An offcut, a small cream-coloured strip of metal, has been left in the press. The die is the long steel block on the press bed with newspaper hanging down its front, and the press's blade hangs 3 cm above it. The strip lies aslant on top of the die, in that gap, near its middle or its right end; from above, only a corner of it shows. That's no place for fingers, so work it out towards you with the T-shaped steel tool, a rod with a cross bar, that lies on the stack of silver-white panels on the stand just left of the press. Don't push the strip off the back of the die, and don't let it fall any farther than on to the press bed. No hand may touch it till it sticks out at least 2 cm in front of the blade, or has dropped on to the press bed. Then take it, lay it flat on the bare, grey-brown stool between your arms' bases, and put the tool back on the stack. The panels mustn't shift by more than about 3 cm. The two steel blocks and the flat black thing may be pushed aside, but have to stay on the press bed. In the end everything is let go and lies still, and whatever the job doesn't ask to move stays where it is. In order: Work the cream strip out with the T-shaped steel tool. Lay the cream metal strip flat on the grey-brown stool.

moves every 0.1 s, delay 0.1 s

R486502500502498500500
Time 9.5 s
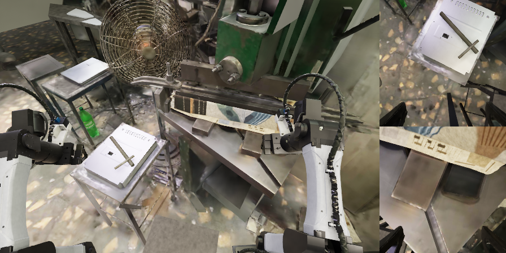C547 R572640352497587550600502502093 L396640344499588547600500501093

R471504501504496500500
R460504501506494501500
R458500501509495501500
R461497503510497501500
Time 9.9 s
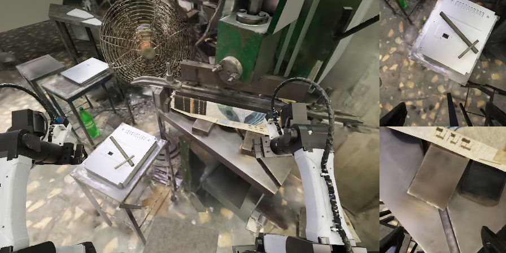C547 R560643351492586550599503511093 L396640344499588547600500501093

R462499505510498501500
R464499507510499501500
R466499507510499501500
R468498508510500501500
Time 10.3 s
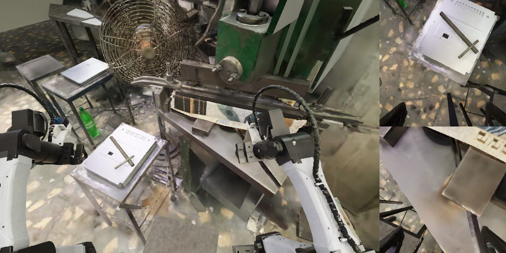C547 R548645350488584553598503518093 L396640344499588547600500501093

R470497508510500501500
R470498508510500502500
R470499509510500502500
R468501509510500503500
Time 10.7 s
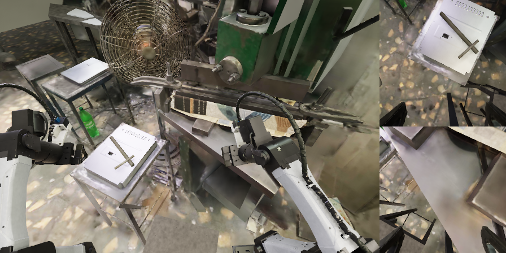C547 R536647350485581557597502524093 L396640344499588547600500501093

R467501510511499503500
R465503511510499503500
R464503513510499503500
R462505515510499504500
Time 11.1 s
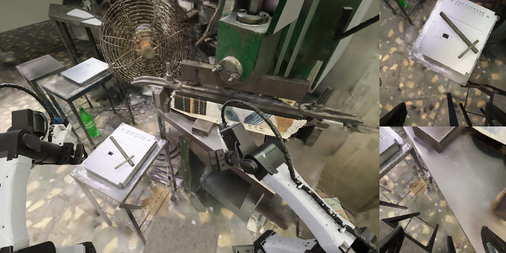C547 R525650350480577560596501529093 L396640344499588547600500501093

R461508515510498504500
R459509515510498504500
R457508516510497505500
R470503515509499504500
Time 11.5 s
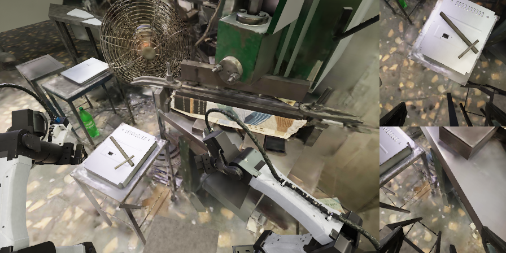C547 R512655351476574563594501535093 L396640344499588547600500501093

R470503515509499504500
R467504514509499505500
R470504511508499504500
R468508512507498504500
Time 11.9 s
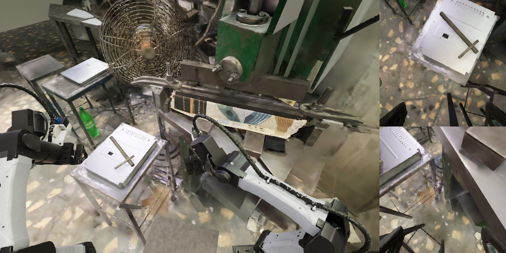C547 R502659354471570565592501539093 L396640344499588547600500501093

R466508513508498504500
R470506512507498505500
R466509512507498504500
R464509513508497505500
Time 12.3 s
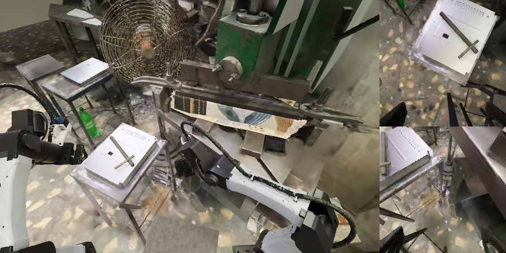C547 R492664356467567566590502543093 L396640344499588547600500501093

R466507512508497505500
R465510512508497505500
R464509513508497505500
R459510513509496505500
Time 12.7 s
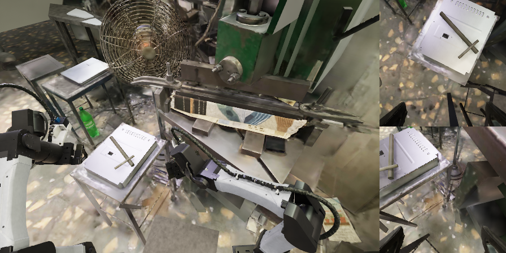C547 R482669358462563568588503546093 L396640344499588547600500501093

R457512513509495504500
R457510513510495505500
R456508514510495506500
R455505515510495506500
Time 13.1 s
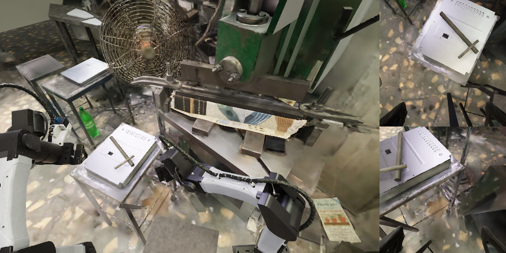C547 R472677359459561567586502551093 L396640344499588547600500501093

R453503515510495507500
R452500515511495508500
R452499514511495508500
R452500514511494508500
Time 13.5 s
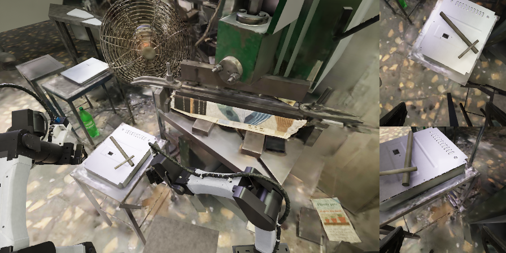C547 R460685362454557567583501556093 L396640344499588547600500501093

R452501514510494507500
R454501513510495507500
R458500511509495507500
R464498508508495506500
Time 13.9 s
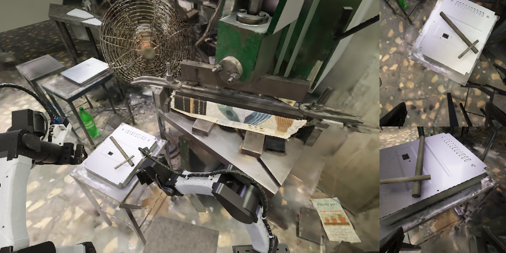C547 R447690365448552568580501560093 L396640344499588547600500501093

R475494506506496505500
R478493505505497505500
R479493504505497505500
R478495504505497505500
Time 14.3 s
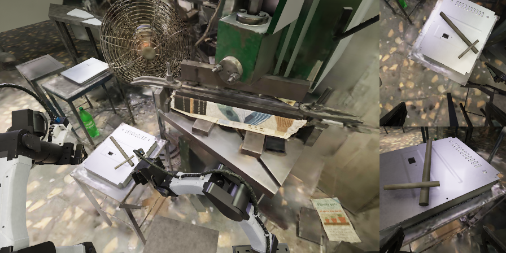C547 R442692366446548569578500562093 L396640344499588547600500501093

R480499502504497504500
R481499502504497503500
R482497502504497503500
R482496502504497504500
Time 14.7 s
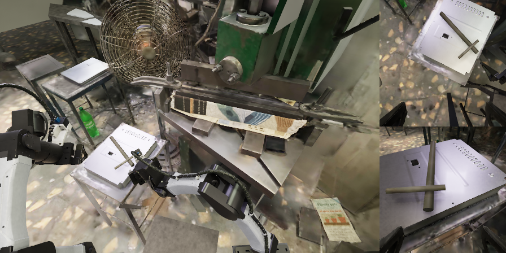C547 R438694367444547568577500563093 L396640344499588547600500501093

R482496502504497504500
R485496501503497503500
R487495501503498503500
R490494500503498503500
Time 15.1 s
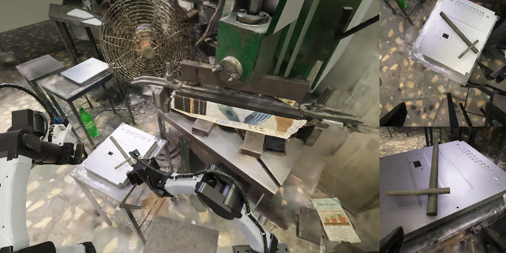C547 R436694368443546568577500564093 L396640344499588547600500501093

R490493500503498503500
R491494500503498503500
R491495500502498502500
R492496500502499502500
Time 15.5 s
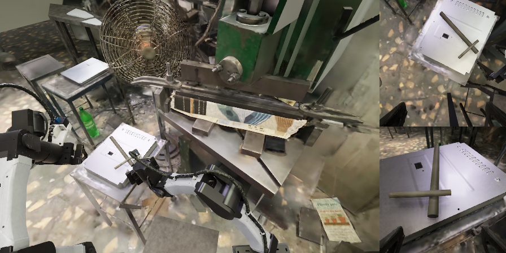C547 R435694368442544568576500565093 L396640344499588547600500501093

R495497500
R498498500
hold
hold
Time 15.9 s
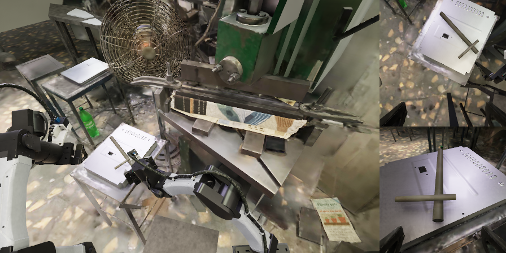C547 R433693367440542568576501565093 L396640344499588547600500501093

hold
hold
R493506507503500502469
R487511512505500504469
R486512513506500505483
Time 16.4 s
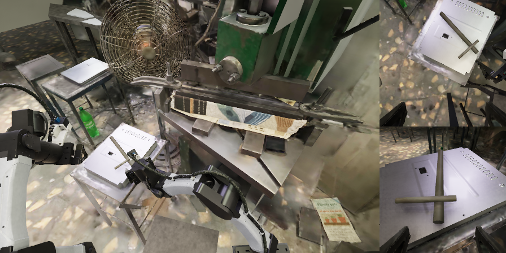C547 R432693368440541569575501566071 L396640344499588547600500501093

R488511513506500504479
R490502513506501505479
R489495513506501506489
R492495511505501505500
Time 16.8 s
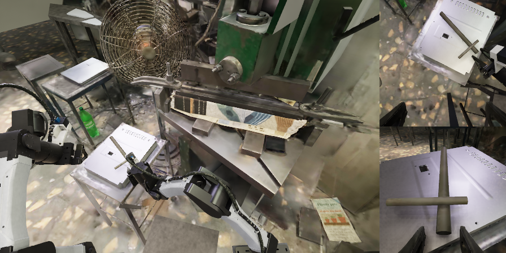C547 R427699371438535570575500567043 L396640344499588547600500501093

R496497508503501503500
R498500508
R498501508
R497502509
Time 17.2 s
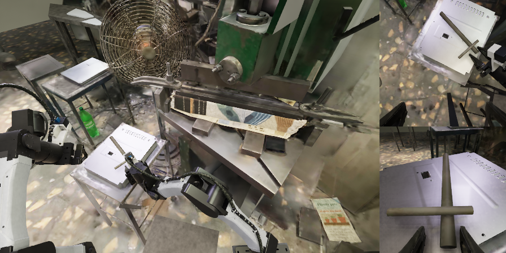C547 R424699372437532570574501567043 L396640344499588547600500501093

R498505510
R500506509
R502505507
R504505506
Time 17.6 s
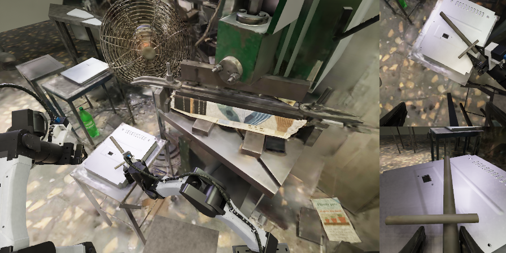C547 R422699373436531571574501567043 L396640344499588547600500501093

R504505505
R504505505
R505505505
R504505504
R504505504
R504505503
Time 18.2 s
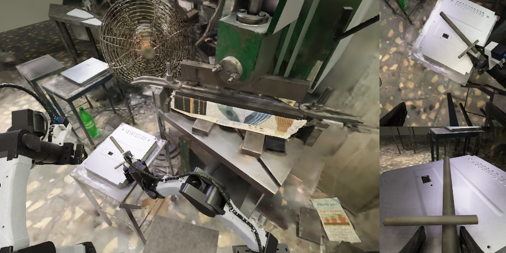C547 R422699374436530571574501567043 L396640344499588547600500501093

R503505502
R503505501
R503505501
R503505501
R502505501
R502505501
R502505501
R502505501
R502505501
R502504501
R502505500
R502504500
R502504500
R502504500
R503505502496501496488
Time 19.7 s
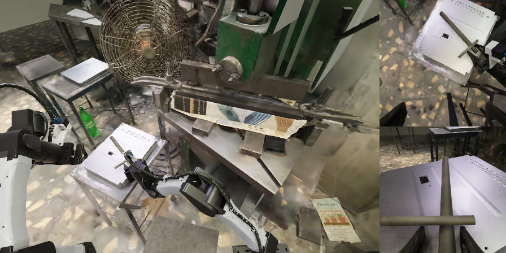C547 R423699375436530571575501567043 L396640344499588547600500501093

R504505504492502493488
R504505504493501493463
R504504502495501495469
R502503498497500498484
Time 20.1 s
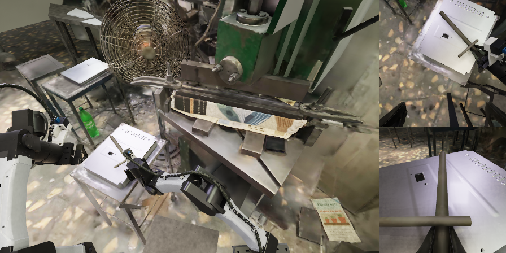C547 R424700376439536571576500565017 L396640344499588547600500501093

R501503496497500498483
R501503496497500498483
R501495496497500498490
R501488496497500498490
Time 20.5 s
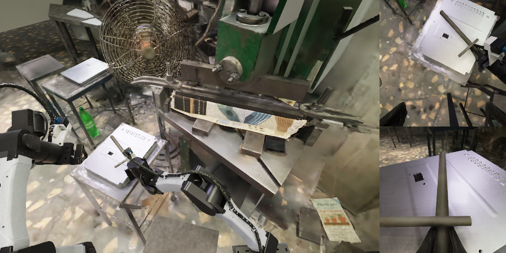C547 R424700377439537571576500565018 L396640344499588547600500501093

R500480496
R500472496
R501472496
R501473496
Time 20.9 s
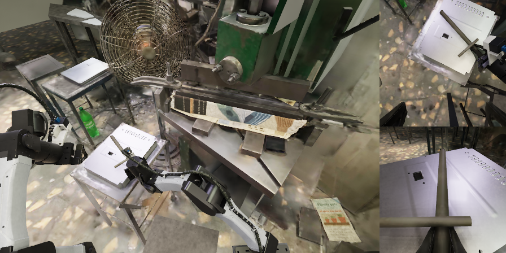C547 R424699377441540570576499565018 L396640344499588547600500501093

R500475496
R499475497501499503490
R499475497501499503490
R499476497501499504490
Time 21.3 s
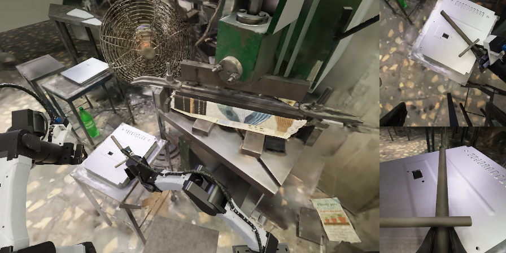C547 R424699376442542569576498565018 L396640344499588547600500501093

R497478498502499505490
R495480499503499506490
R494481500503499506490
R493481500503499506490
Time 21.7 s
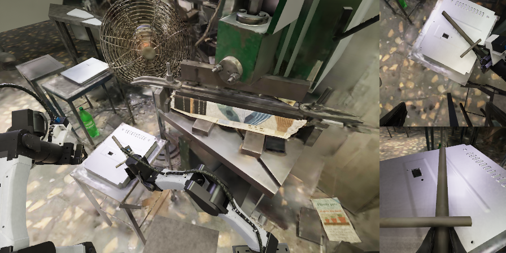C547 R426698376443545569576498565018 L396640344499588547600500501093

R493482500503499506490
R493482500503499506490
R494482501503499506490
R493483501503499505490
R493483501504499505490
R494483501504499505490
R494483502504499505490
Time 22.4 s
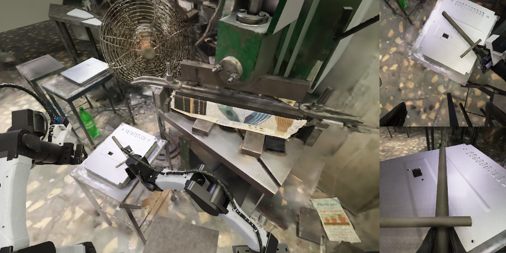C547 R426698376442545568576499565018 L396640344499588547600500501093

R495484503503500505490
R496484503503500505490
R497484504503501504490
R497486503503501504490
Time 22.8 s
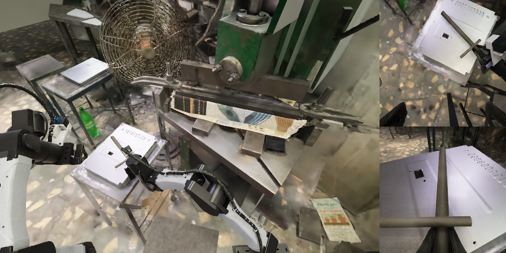C547 R425697375441543568575500566018 L396640344499588547600500501093

R498488502502501503490
R499490502
R500493502
R500496502
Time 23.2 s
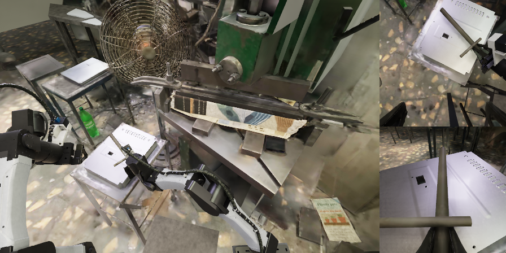C547 R424695376440541569575501566018 L396640344499588547600500501093

R500499502
hold
hold
hold
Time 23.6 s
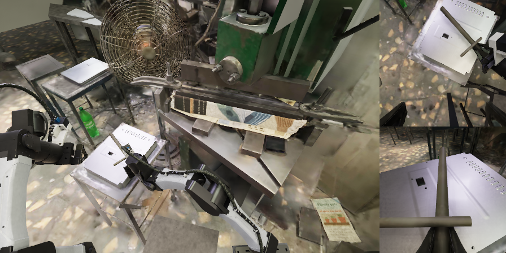C547 R424694376440540569576501565018 L396640344499588547600500501093

hold
R500502500
R501504499
R501505500
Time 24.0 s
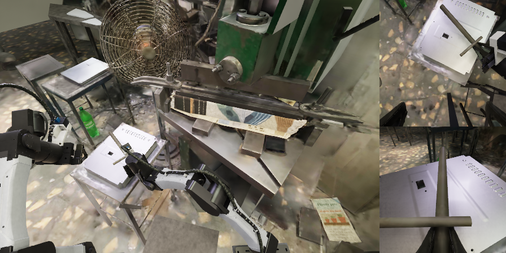C547 R424693376440539570576501565018 L396640344499588547600500501093

R501505499
R513499494499499497490
R525493489498498496490
R536487484497497495490
R539481483498497496490
R539480484498496498490
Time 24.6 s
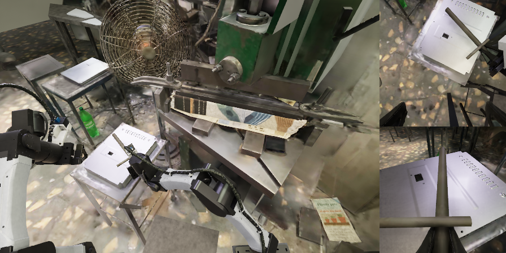C547 R431690373441542569576500565018 L396640344499588547600500501093

R539485483498496497490
R538492482497495497490
R537497481497494496490
R537498480497493496490
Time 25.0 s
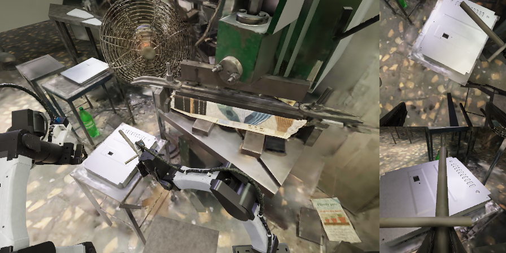C547 R443680369440542568575500566018 L396640344499588547600500501093

R538498479497493496490
R538497479497493497490
R537497479497493497490
R537499479496493497490
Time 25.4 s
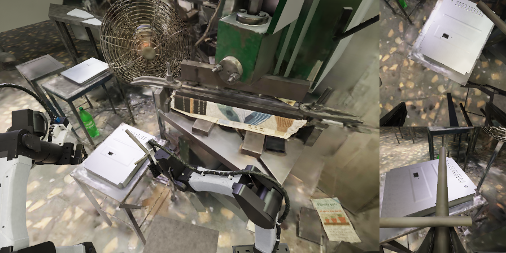C547 R456673365438541566573500568018 L396640344499588547600500501093

R536501478496493496490
R536504477496492495490
R536506476496492495490
R536507476495492495490
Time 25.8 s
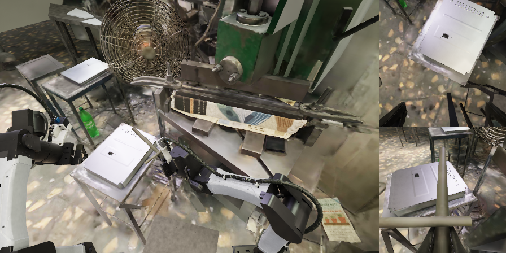C547 R468665361435539565571501571018 L396640344499588547600500501093

R536508476495492495490
R535508477495492494490
R534510476495492494490
R534512476494492494490
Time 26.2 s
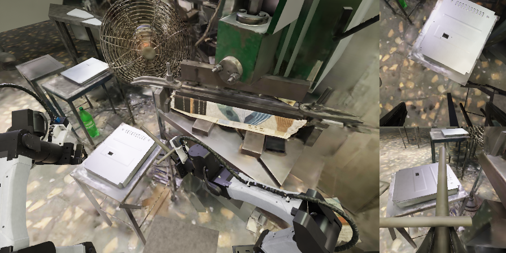C547 R481658356433537564569500572018 L396640344499588547600500501093

R534514475494492494490
R533515476493493494490
R533515476493494495490
R532515476493494495490
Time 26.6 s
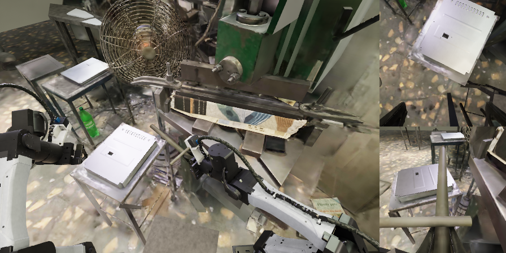C547 R494651352432536564569500573018 L396640344499588547600500501093

R532516477492495495490
R531517478492496495490
R530517478491496496490
R529518479491497497490
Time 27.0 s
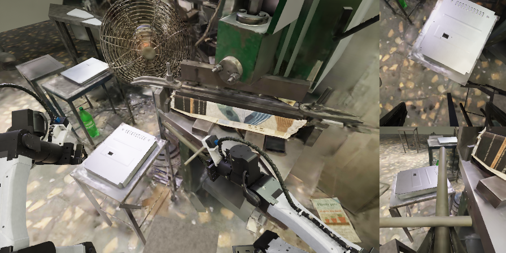C547 R509644347433533567571499571018 L396640344499588547600500501093

R529518479490498497490
R528518480490499498490
R527517481490500498490
R527514482490502499490
